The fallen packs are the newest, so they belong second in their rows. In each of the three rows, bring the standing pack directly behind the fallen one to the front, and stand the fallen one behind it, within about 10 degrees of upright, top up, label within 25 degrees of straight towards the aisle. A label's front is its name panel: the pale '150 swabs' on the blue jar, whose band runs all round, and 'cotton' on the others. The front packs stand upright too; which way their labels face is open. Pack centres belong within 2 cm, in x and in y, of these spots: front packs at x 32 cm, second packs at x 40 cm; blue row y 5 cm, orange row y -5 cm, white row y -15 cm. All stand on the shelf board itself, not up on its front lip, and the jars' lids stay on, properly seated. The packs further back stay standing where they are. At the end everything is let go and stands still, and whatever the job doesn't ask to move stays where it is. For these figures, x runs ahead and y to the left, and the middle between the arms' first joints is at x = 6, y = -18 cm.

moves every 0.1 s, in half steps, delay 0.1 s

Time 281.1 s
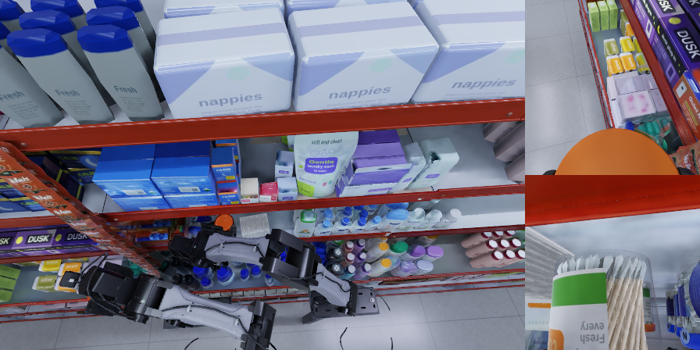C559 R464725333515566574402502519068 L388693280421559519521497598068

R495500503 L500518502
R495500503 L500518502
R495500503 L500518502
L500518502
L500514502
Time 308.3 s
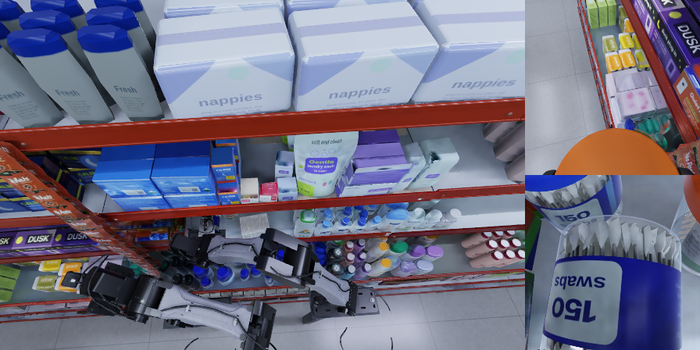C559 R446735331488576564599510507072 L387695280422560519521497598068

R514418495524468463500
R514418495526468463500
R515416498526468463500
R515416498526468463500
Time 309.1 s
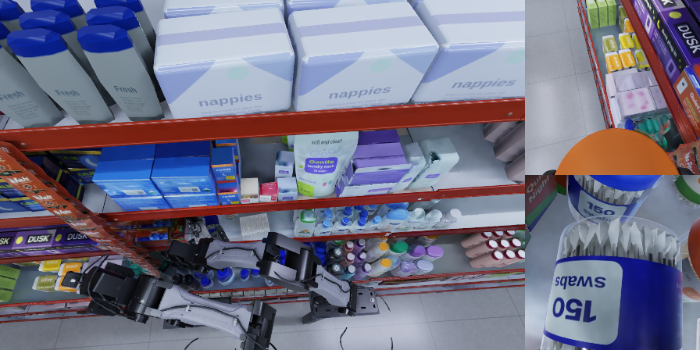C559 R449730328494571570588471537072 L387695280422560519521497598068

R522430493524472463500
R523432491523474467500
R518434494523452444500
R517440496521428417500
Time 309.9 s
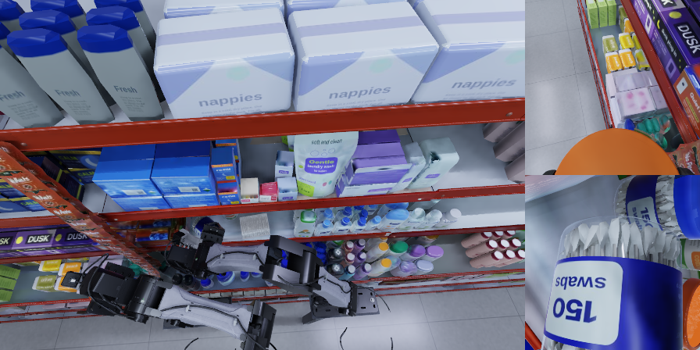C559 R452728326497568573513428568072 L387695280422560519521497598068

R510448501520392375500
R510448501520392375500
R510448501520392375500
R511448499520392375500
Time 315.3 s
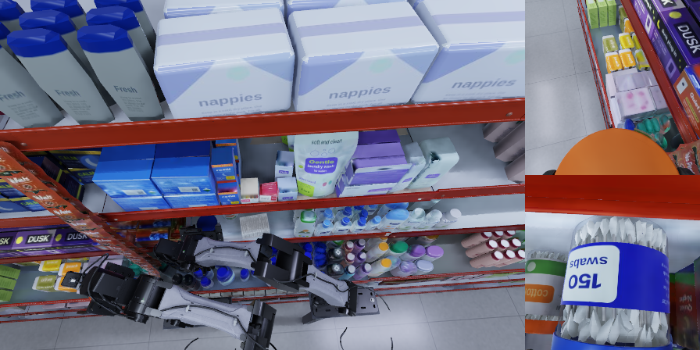C559 R448723329502565576400503500086 L387695280422560519521497598068

R518472486505584594500
R517470492505598611500
R516470494507604619500
R514470493506606623500
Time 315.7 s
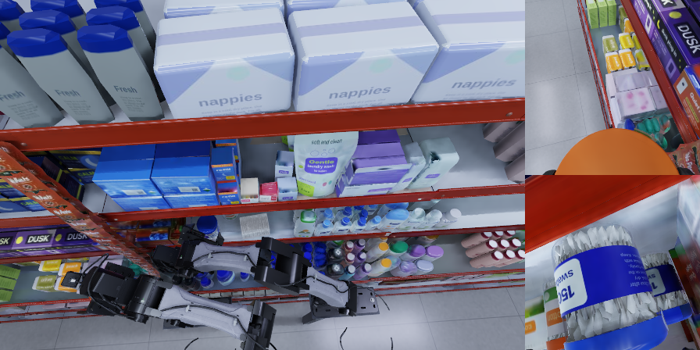C559 R448723327503566575418459539086 L387695280422560519521497598068

R512472493507606624500
R512472495507608626500
R512472495506608628500
R509472496506610628500
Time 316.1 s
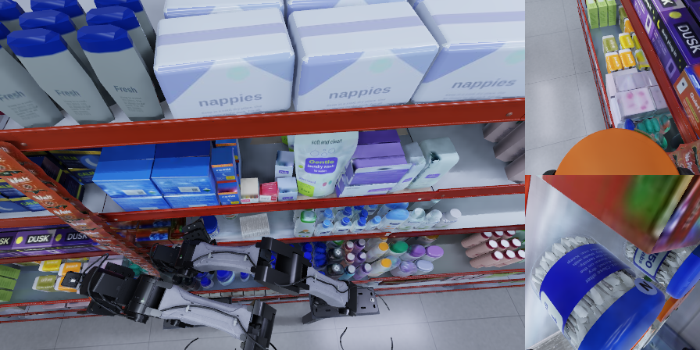C559 R448724327504566575471429564086 L387695280422560519521497598068

R509474498499582609500
R508476502491554591500
R507480504486528577500
R496474509483516576500
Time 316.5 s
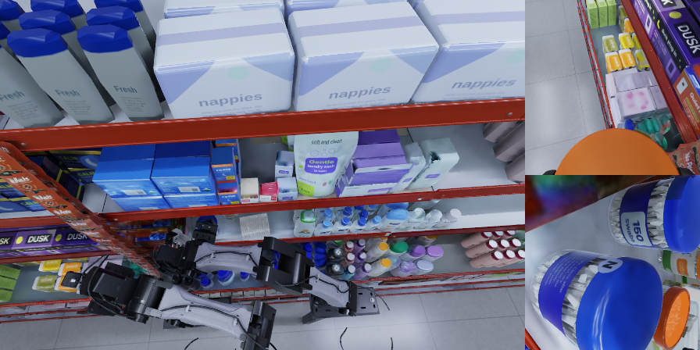C559 R450725327501569573530430565086 L387695280422560519521497598068

R482470508482508578500
R472472503482500578500
R470472496483496576500
R466468495483492576500
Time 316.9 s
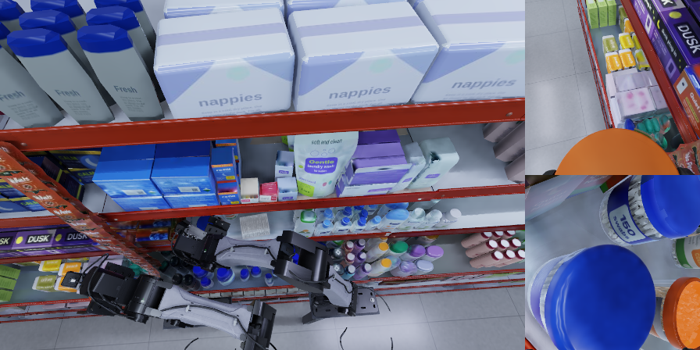C559 R452725329484573567550448569086 L387695280422560519521497598068

R469462494485490575500
R475460494485490573500
R480458491488488569500
R483454487488486569500
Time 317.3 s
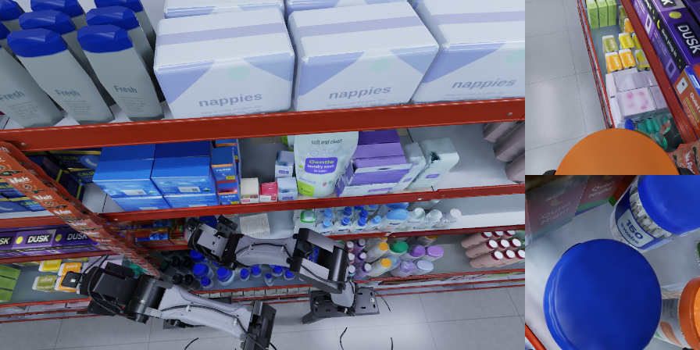C559 R454726329464571561558467574086 L387695280422560519521497598068

R485452486491484568500
R487448484493484568500
R490442481493482566500
R495438480495482567500
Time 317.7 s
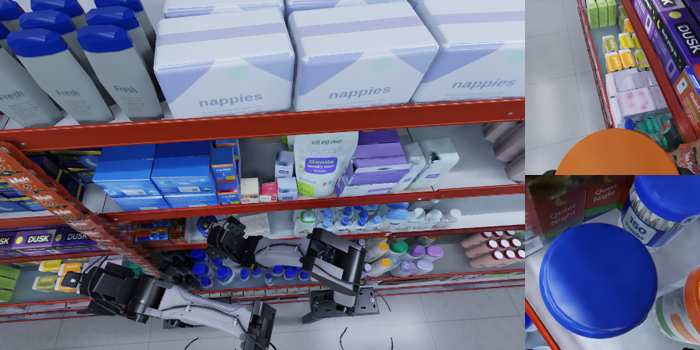C559 R458727327447565554560483578086 L387695280422560519521497598068

R496442483496484557500
R496448484498488547500
R493452486499490537500
R495458486498492531500
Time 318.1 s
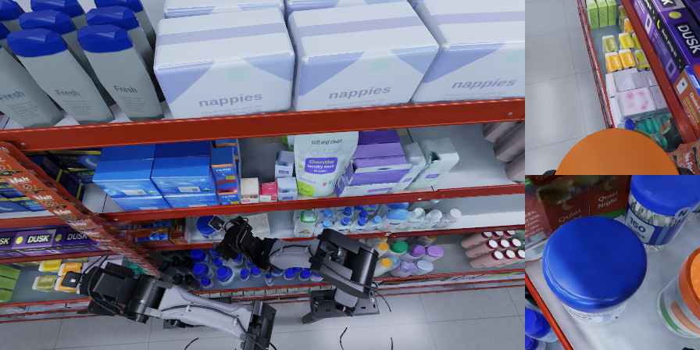C559 R461726326437559551559493581086 L387695280422560519521497598068

R499460487499494527500
R501464490500496525500
R505468489498496524500
R504468491498496524500
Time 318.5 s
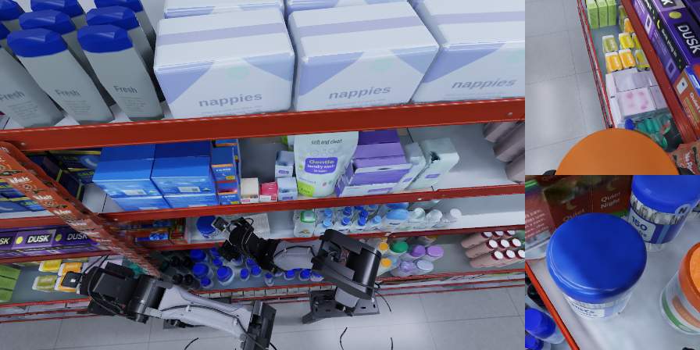C559 R462726326435557550558495581086 L387695280422560519521497598068

R500464492500496523500
R494460492500496523500
R490458491501496521500
R490460489501496521500
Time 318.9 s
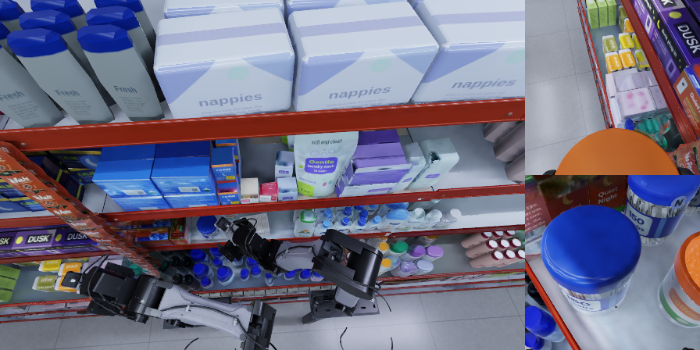C559 R464727326434557550558497581086 L387695280422560519521497598068

R492462490501496521500
R492462490501496519500
R492464490501496519500
R492464490499496518500
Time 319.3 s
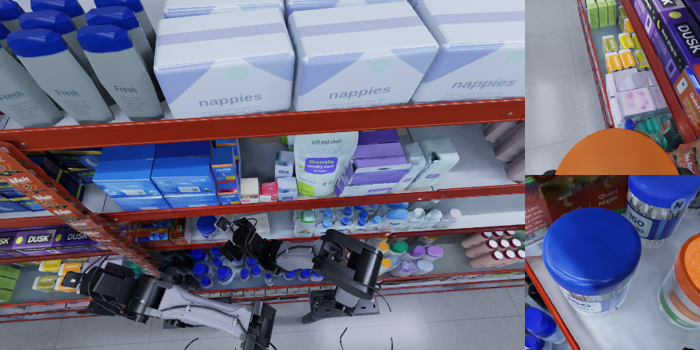C559 R464727326434556550558497581086 L387695280422560519521497598068

R492464490499496518500
R492464490499496518500
R492464490501496519500
R492464490501496519500
R492468492500496516500
R493474494500496515500
R494478492499498512500
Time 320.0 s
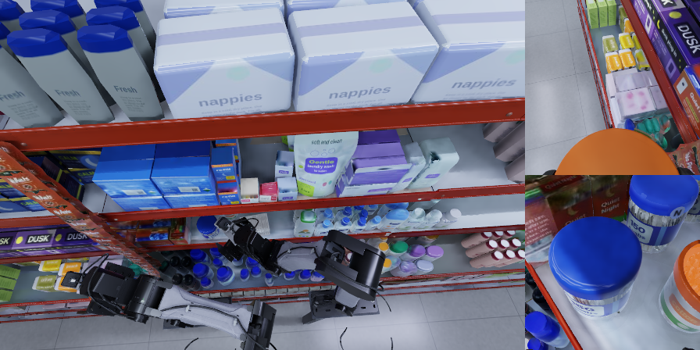C559 R463725325432554549558499582086 L387695280422560519521497598068

R495478495501498513500
R495478495501498513500
R495478495501498513500
R495478495501498511500
R495480495499498510500
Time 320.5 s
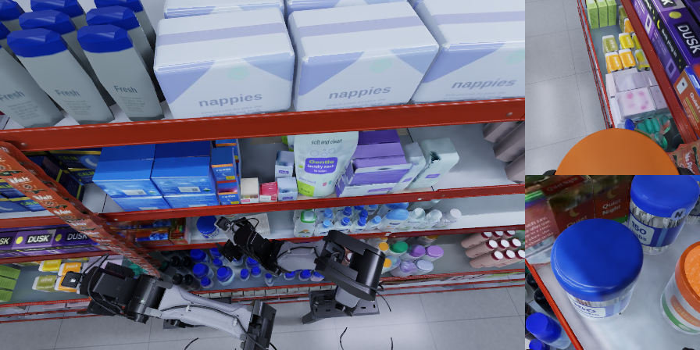C559 R463725325432554549558499582086 L387695280422560519521497598068

R495480495499498510500
R495480495499498510500
R495480495501498511500
R495480495501498511500
R497482495501498511500
R498484493500498508500
R498484493500498508500
R497484495500498508500
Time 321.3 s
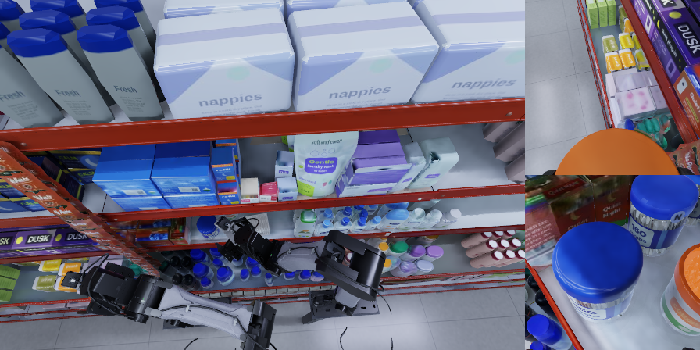C559 R463724325431553549558500581086 L387695280422560519521497598068

R497486495500498508500
R497488495500498508500
R497488495500498506500
R481494501500496506500
R463500509500494506500
R446508517500492506500
R436512525501492504500
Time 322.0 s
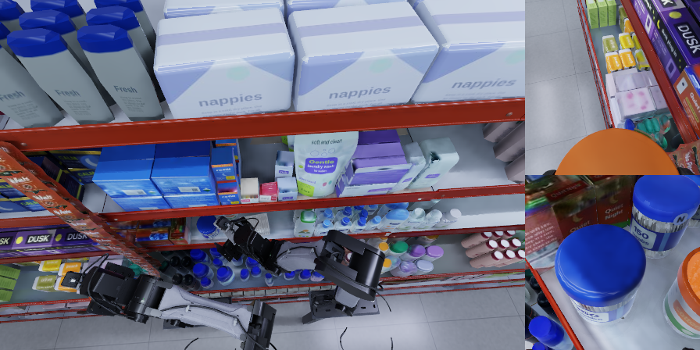C559 R460725326430553548557501582086 L387695280422560519521497598068

R438510525501494504500
R442506524503494505500
R446502523503494505500
R453504523503494503500
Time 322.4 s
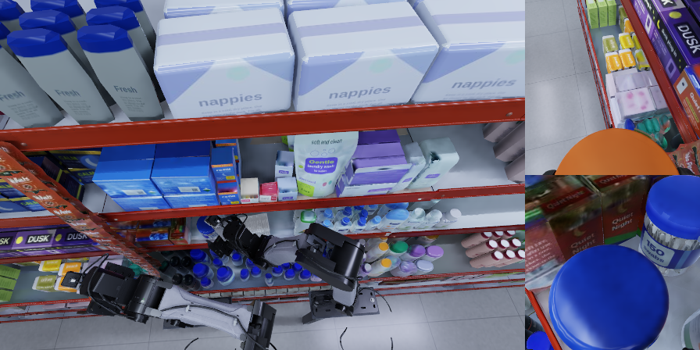C559 R453728330430554547556502583086 L387695280422560519521497598068

R455500523503496503500
R457500522
R460502521
R462506521
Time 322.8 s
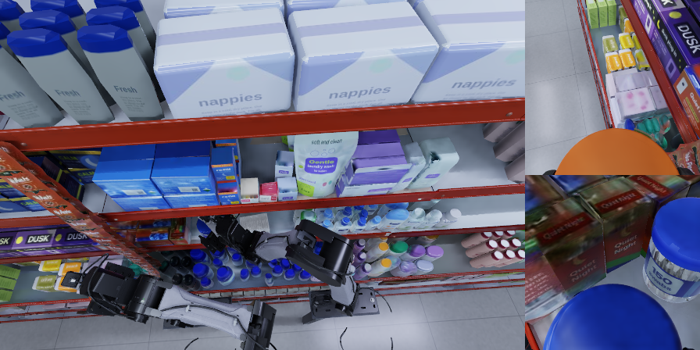C559 R446726333428551547556502583086 L387695280422560519521497598068

R474510514
R486518507499496496500
R496522499500494494500
R499524498500494494500
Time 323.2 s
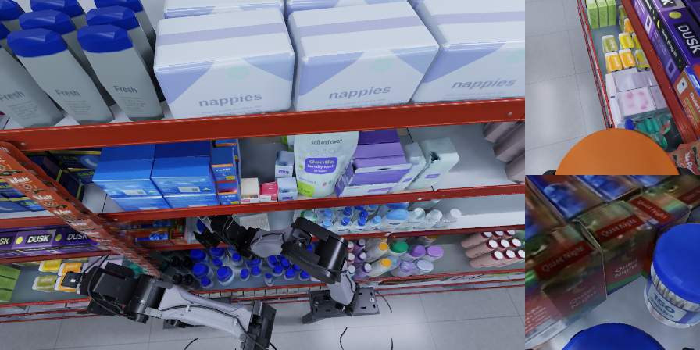C559 R443725335427549548556503583086 L387695280422560519521497598068

R499522498500496494495
R499524498500496494495
R497522497500496494491
R499524498500496494491
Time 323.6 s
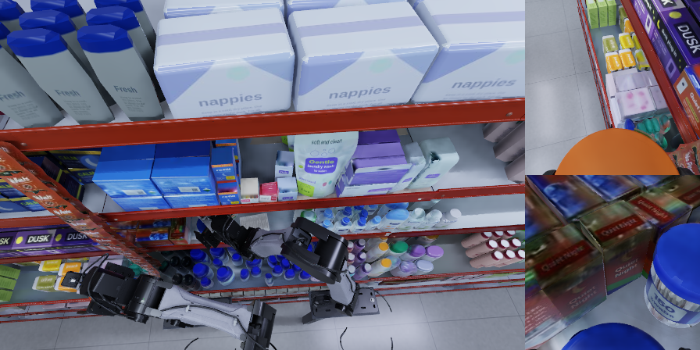C559 R443725335427549548556503583079 L387695280422560519521497598068

R499522498500496494491
R497522497500496494491
R499524498500496494491
R497522497500496494491
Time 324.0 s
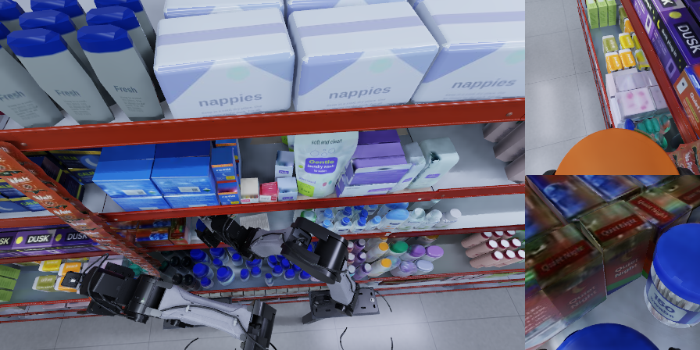C559 R443725335427549548556503583070 L387695280422560519521497598068

R497522497500496494495
R499522498500496494495
R504504499502500499495 L520512501498492491500
R511484499507504504506 L540526504498486483500
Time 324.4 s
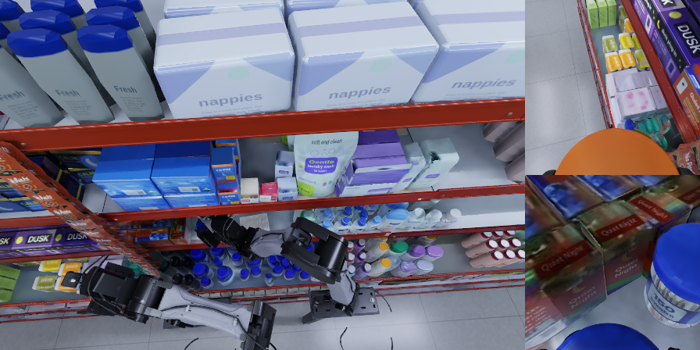C559 R443725335427549548556503583070 L388696280422560519521497598068

R521472491509512506500 L555528512499488481500
R532460481510520509500 L559522505498486483500
R546458466506524508500 L553510495497484489500
R548456450503524511500 L550502490495484495500
